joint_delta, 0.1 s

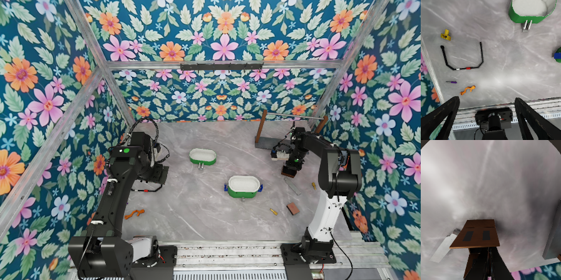R joints -5 116 82 -52 0 -73, 385 -341 32, 4 -1 -100, 93 -38 4, 4. L joints 0 73 73 -75 3 9, 251 294 206, 25 -5 -97, -18 -98 0, 88. Camera -114 71 888, 63 0 -78, -2 -100 -1

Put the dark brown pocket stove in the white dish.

R503508485493496502496 L500500500500500500499
